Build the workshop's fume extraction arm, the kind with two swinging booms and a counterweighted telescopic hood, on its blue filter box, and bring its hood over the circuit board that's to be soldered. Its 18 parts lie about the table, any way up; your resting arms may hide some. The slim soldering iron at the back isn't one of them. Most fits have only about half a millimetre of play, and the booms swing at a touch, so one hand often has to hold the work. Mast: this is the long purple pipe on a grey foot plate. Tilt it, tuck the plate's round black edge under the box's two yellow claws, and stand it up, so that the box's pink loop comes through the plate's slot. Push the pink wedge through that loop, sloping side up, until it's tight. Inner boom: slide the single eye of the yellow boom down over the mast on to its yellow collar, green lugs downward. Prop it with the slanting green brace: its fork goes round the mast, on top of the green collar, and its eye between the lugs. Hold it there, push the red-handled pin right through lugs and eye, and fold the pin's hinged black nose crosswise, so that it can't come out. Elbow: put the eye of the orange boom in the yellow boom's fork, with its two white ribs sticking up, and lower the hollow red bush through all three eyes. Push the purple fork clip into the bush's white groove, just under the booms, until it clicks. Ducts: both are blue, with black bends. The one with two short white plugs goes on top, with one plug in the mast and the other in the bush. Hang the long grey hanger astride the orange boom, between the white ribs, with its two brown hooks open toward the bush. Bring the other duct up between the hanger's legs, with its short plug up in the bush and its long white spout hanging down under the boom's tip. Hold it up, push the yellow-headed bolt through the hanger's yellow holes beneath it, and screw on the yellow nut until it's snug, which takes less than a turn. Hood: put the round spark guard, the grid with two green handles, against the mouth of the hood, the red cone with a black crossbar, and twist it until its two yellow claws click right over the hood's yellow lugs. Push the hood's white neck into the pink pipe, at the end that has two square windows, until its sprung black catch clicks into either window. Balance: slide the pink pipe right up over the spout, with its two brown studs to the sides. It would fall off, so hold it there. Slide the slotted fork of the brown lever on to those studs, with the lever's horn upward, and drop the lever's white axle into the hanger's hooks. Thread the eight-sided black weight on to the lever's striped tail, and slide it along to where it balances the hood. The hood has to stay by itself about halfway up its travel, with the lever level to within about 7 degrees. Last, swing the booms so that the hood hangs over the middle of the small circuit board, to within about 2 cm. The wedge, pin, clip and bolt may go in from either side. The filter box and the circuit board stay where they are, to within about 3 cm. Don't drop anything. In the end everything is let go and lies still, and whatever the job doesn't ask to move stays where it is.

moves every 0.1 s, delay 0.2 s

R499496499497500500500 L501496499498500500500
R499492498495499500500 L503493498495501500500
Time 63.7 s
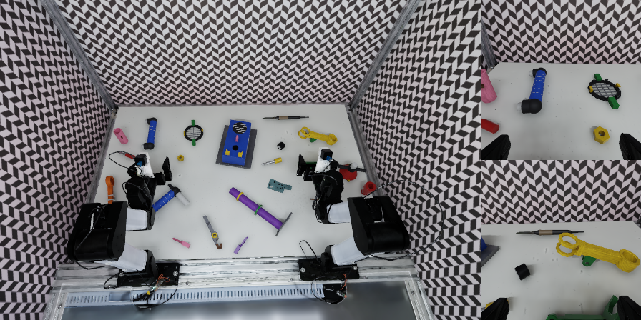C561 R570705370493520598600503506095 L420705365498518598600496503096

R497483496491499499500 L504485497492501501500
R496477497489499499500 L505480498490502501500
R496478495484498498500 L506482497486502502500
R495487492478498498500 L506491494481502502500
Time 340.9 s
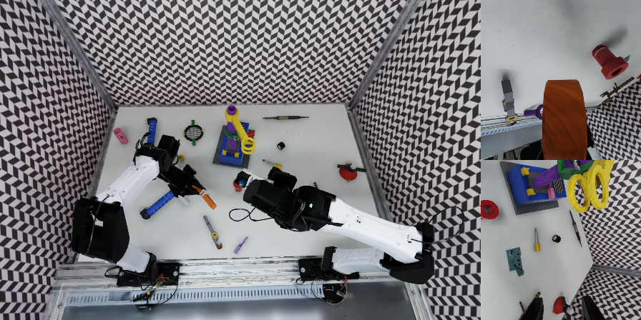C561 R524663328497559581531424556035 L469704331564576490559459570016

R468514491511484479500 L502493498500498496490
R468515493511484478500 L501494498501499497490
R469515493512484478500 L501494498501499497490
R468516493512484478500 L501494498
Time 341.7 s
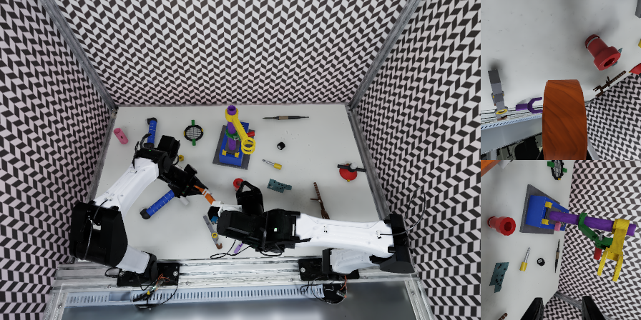C561 R503671320484547587483412545035 L471701330569572492555457572016

R465524492511483479500
R466523492511483480500
R470522492511485482500
R476518493510487485500
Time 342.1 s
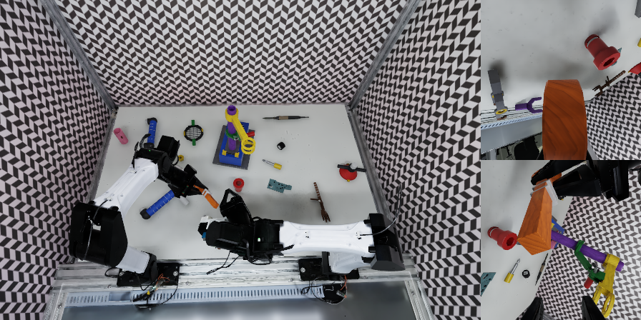C561 R492678317476544587460414532035 L471701330569572492554457572016

R485512496507492490500
R489511496506493491500
R491511496506494492500
R491515494505494491500
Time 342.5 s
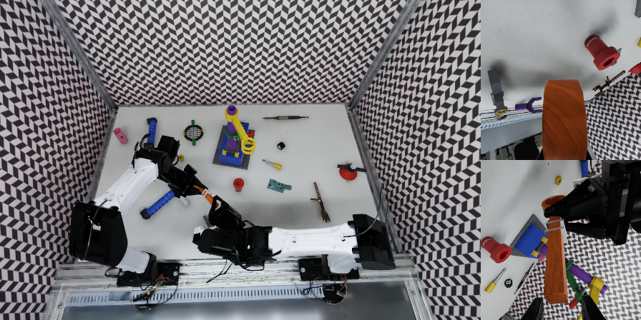C561 R484682315470540586447418520035 L471701330569572492554457572016

R492517494504495491500
R493515494504495492500
R494514495504496493500
R495515495503496493500
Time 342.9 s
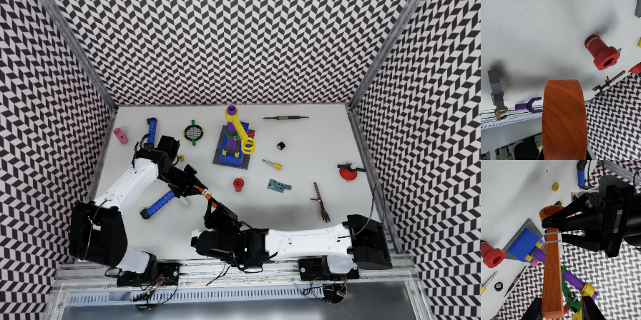C561 R481684314466538586442420513035 L471701330569572492554457572016

R494516495503496493500
R497515495503497494500
R499514496502498494500
R501512496501498495500
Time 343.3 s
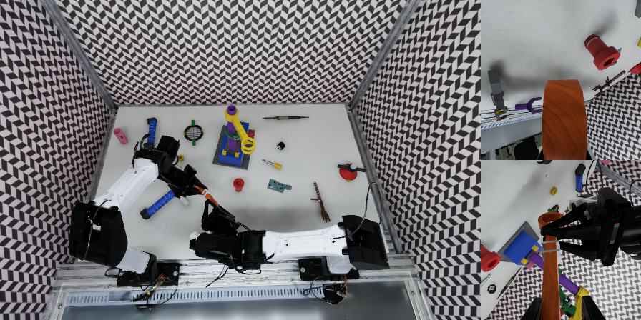C561 R478685313464537586439421509035 L471701330569572492554457572016

R502511497501499496500
R502511497501499496500
R502511497501499496500
R502510498501500496500
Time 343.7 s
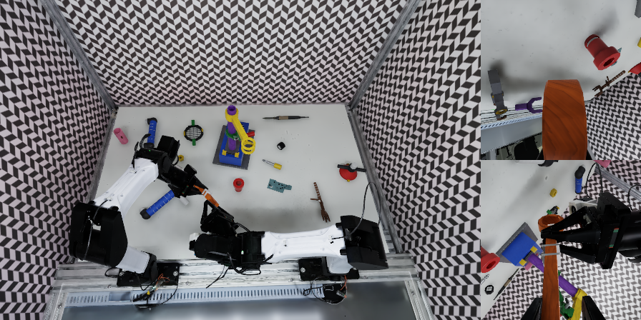C561 R478685313464537586438422508035 L471701330569572492554457572016

R502507499
R502503500
R502500501
R502499501
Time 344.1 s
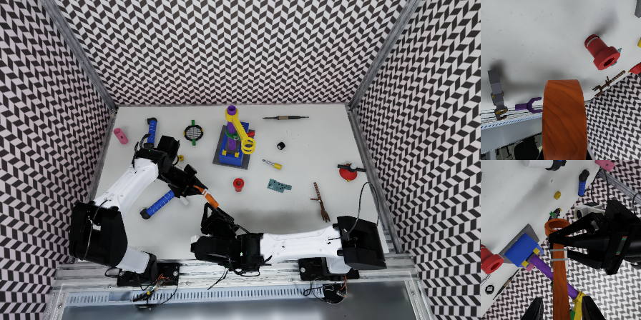C561 R478688312464538585436424507035 L471701330569572492554457572016

R501499501
hold
hold
hold
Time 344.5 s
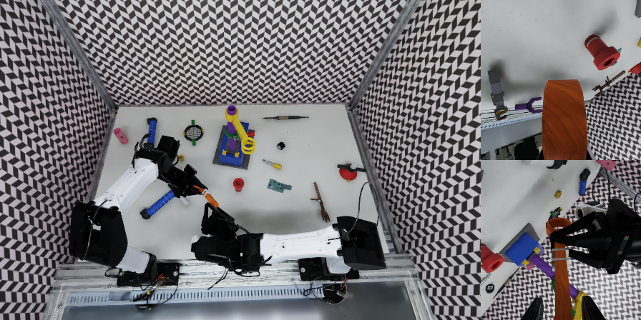C561 R478688312465537586436424507035 L471701330569572492554457572016

R498502507499501500500
R497505514498501499500
R495506519
R492505520498501499500
R491501514
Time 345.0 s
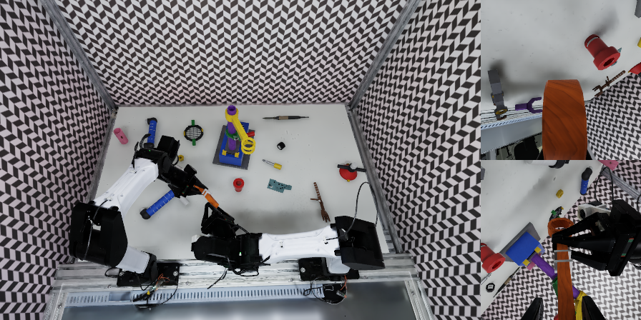C561 R478690314466538586434425507035 L471701330569572492554457572016

R489499510498498502500
R489497510498498503500
R489497511498498503500
R490498511498498503500
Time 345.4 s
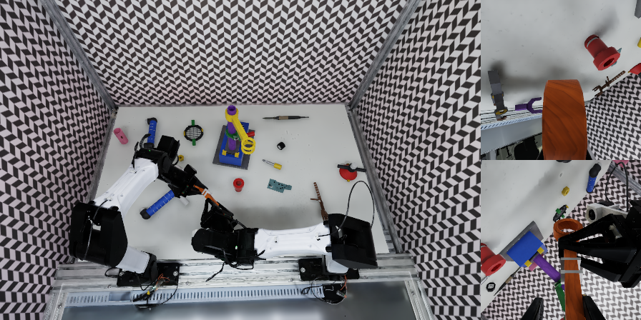C561 R478692318469539587433427508035 L471701330569572492554457572016

R489497510498498503500
R489496510499498503500
R489496509499498503500
R490495506499498503500
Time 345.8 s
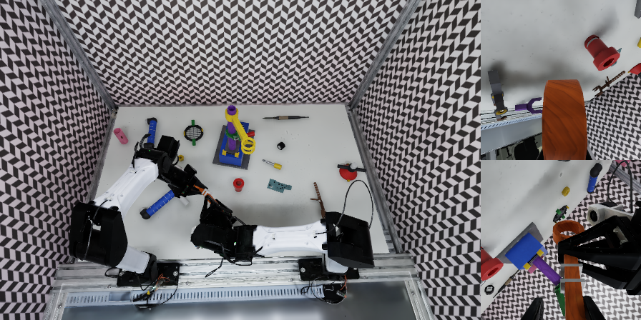C561 R477693321469539587433427509035 L471701330569572492554456572016

R491493504498498504500
R492493503498498504500
R492493504498499504500
R493493504499499503500
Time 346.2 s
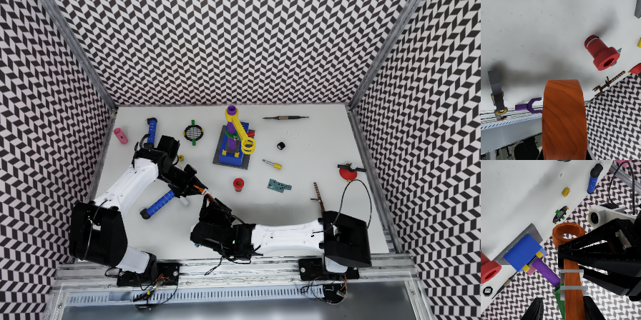C561 R476694322469539587432427508035 L471701330569572492554456572016

R494494503499499503500
R497498501
hold
hold
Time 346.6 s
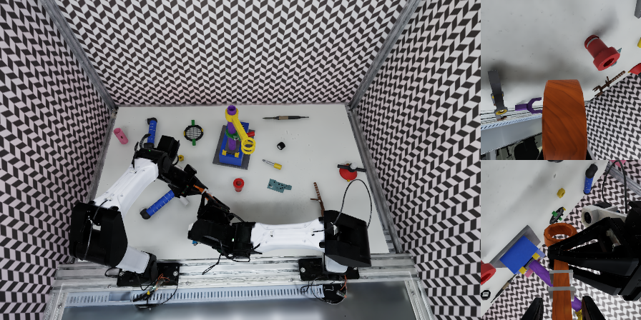C561 R475692322467539586434425509035 L471701330569572492554456572016

R500499500500500500466
R500499500500500500466
R500499500500500500486
R500499500500500500487
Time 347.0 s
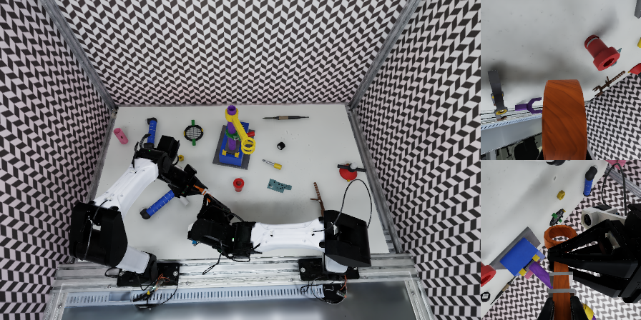C561 R474693322466540585434425509014 L471701330569572492554456572016

R500499500500500500487
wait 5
L500500500500500500514
L500500500500500500514
L500500500500500500512
hold
hold
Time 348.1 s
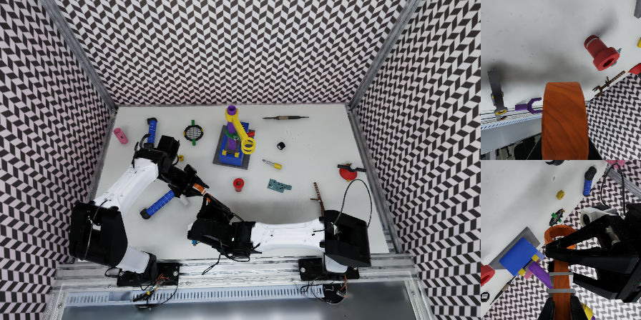C561 R474692322466539585434425509014 L471701330569572492554456572028

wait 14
L496497501
L493494501
L491491502
L491487502
L492485502
L491486501
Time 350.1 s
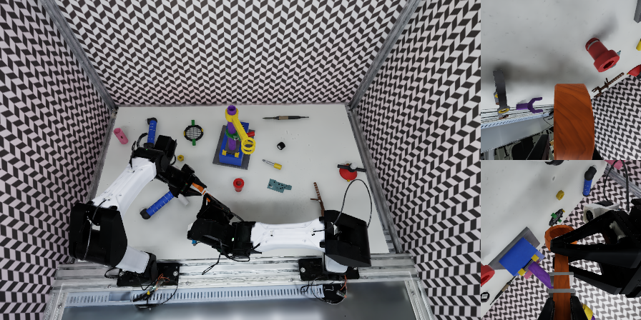C561 R474692322466539585434425509014 L469701330569572492553457573028

L491487499
L491487499
L495489499
L498492499
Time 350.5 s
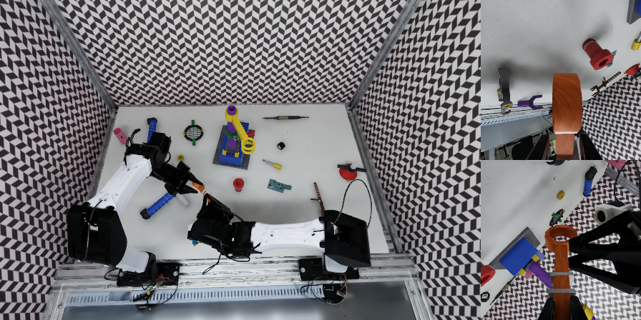C561 R474692322466540585434425509014 L466698331568573493553457573028

L500495498
L501496499
L501496500
L501496500
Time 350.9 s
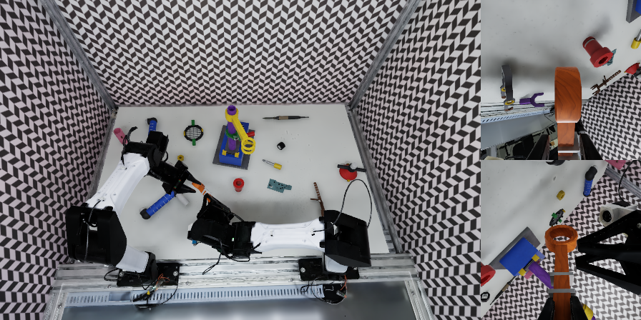C561 R474692322466540585434425509014 L465696331568573493553457573028

L501496500
L501497500
hold
hold
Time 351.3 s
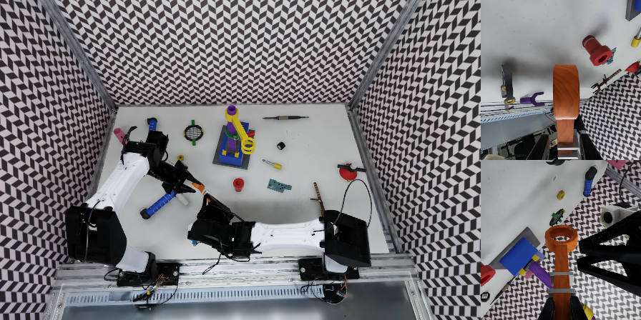C561 R474692322466540585434425509014 L465695331568573492554457572028

hold
hold
R508499503499504503490
R516498505497508507490
R528496508495513511490
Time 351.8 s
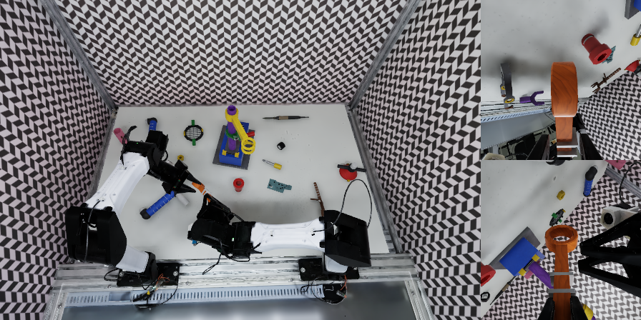C561 R474692322466540585434425509014 L465695331569572492554456572028

R536491510494517515490
R540487510494520518490
R541487509494521519490
R542490508494521519490
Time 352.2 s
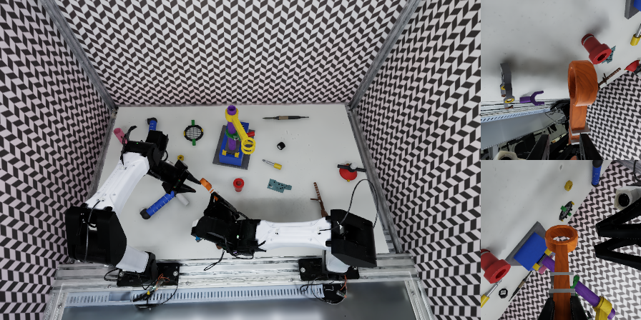C561 R481693324472542586443421520014 L465695331569572492554456572028

R543492507494521519490
R543492507494521519490
R543491507494521519490
R543491507494521519490
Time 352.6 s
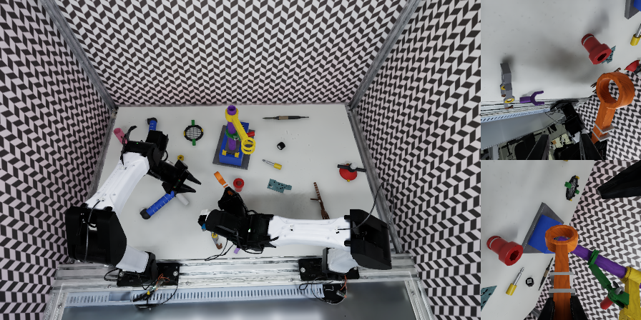C561 R493690327481545587464414536014 L465695331569572492554456572028

R543492507493521519490
R542494506493520519490
R541496505492520518490
R540497505492519518490
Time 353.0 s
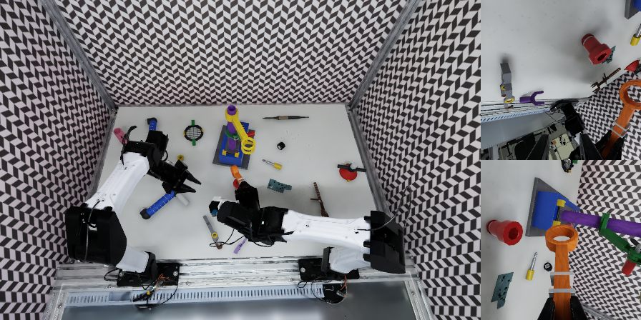C561 R505686330490548587490412547014 L465695331569572492554456572028

R539497505491519518490
R538497505491518519490
R537497504491518519490
R536496503491518519490
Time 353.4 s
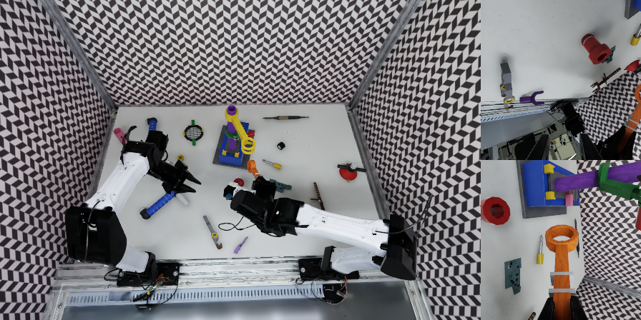C561 R518684334500553585515416553014 L465695331569572492554456572028

R535497503490518519490
R534496503490517519490
R532494504491517520490
R530490504492517520490
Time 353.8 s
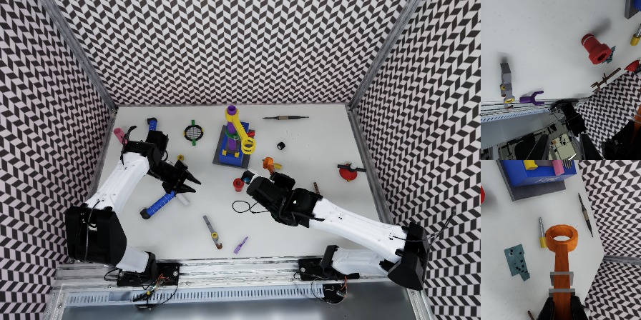C561 R531684337507561579540426554014 L465695331569572492554456572028

R528489504493517521490
R528488504493516521490
R528489504493516521490
R528487504493515522490
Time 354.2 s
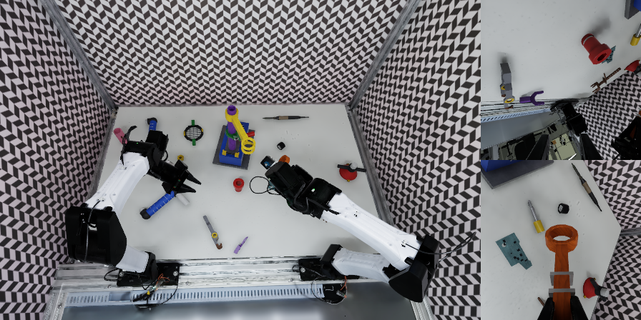C561 R544683339512569571563439549014 L465695331569572492554456572028

R526487505494514522490
R525486505494514522490
R524486505495513522490
R524485505495513522490
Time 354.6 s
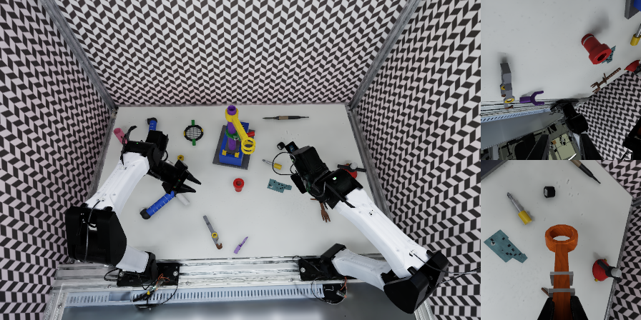C561 R556681342513577563582456537014 L465695331569572492554456572028

R523486505495513521490
R511489504496507516490
R507492505496506515490
R507494504496505514490
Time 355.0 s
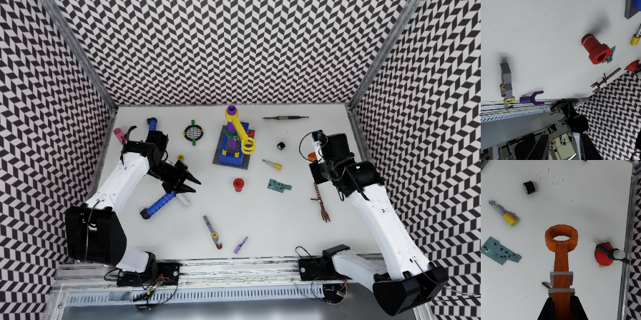C561 R568677344510582557594474521014 L465695331569572492554456572028

R511493506496507514490
R507492505498504511490
R503493505499503510490
R501494504499502509490
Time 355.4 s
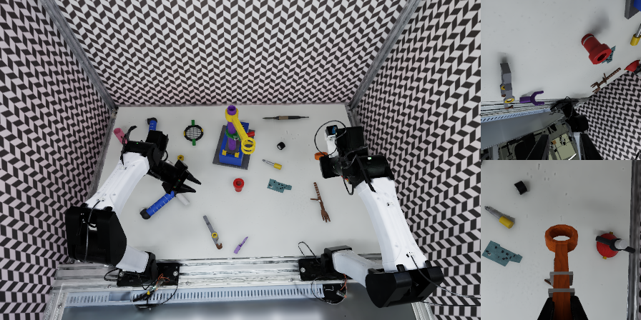C561 R573677345506585552598485512014 L465695331569572492554456572028

R503493505499503508490
R503492505499503508490
R503493505499502507490
R503493505499502507490
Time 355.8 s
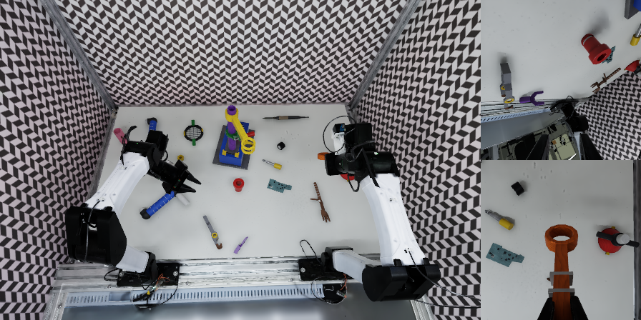C561 R576677346503587549599492507014 L465695331569572492554456572028

R503494505499502507490
R500494505500501506490
R497494504500500504490
R495494504501499503490
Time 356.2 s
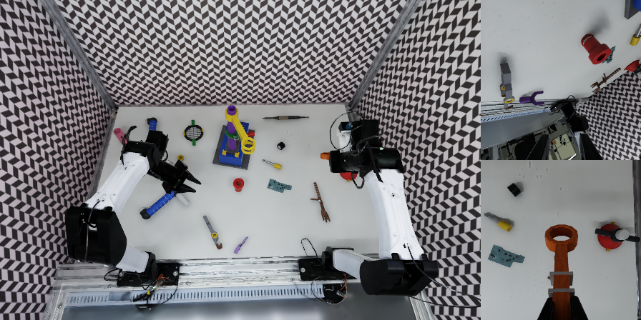C561 R579676346502589547600497503014 L465695331569572492554456572028

R496493504501498503490
R496493505502498503490
R496493505502498502490
R497495504
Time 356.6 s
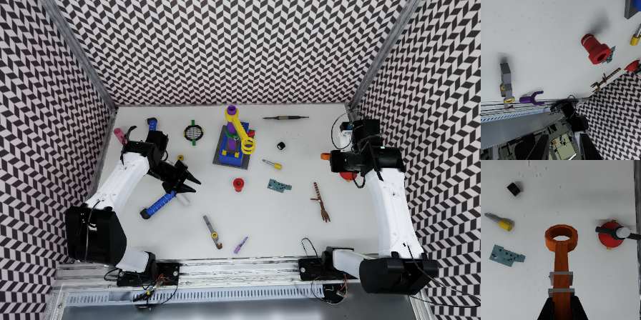C561 R579676346501589546600498502014 L465695331569572492554456572028

R498497503
R499499502
hold
hold
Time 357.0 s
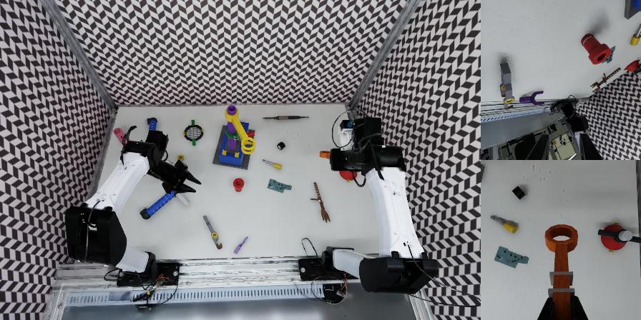C561 R578675347499588547600500503014 L465695331569572492554456572028

hold
L504503501504501502534
L508505501508503505534
L511509502514505509518
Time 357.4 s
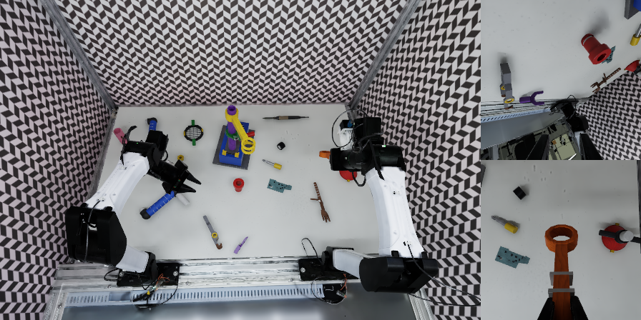C561 R578675347498588547600500503014 L465695331569572492554456572036

L513512501519506512500
L511513502523505513500
L510513506525504513500
L510513509526504514500
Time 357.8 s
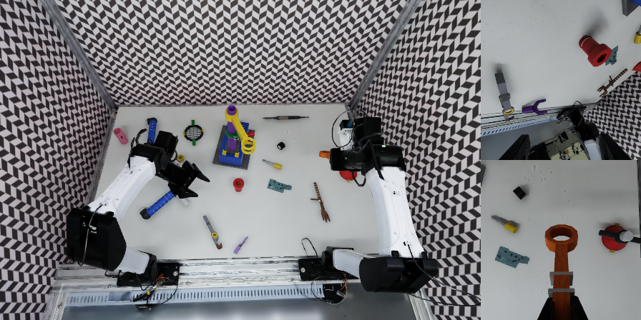C561 R578675347498588547600500503014 L470697330563577496562453562062

L510513512526503514500
L510512513527503514500
L509511514528503514500
L509510515528503513500
